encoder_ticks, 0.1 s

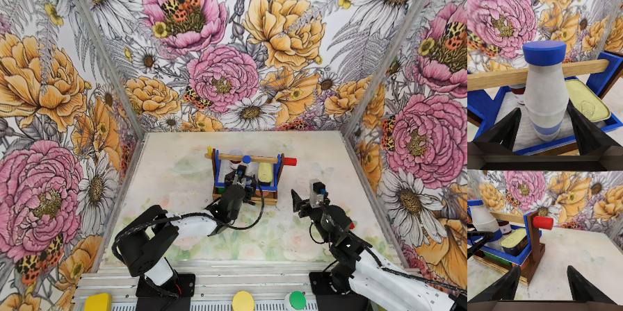R joints 35 38 14 14 21 4, 272 -189 190, 96 23 -17, 23 -97 1, 72. L joints -50 91 40 39 -32 -6, 348 23 181, 94 -31 -18, -31 -95 -1, 73. Camera -126 71 889, 63 -1 -78, -1 -100 0
2449,2484,2210,2209,2290,2089,72,1475,3086,2506,2494,1684,1980,73

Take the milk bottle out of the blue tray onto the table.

2449,2489,2209,2210,2289,2089,72,1490,3120,2520,2527,1707,1993,72
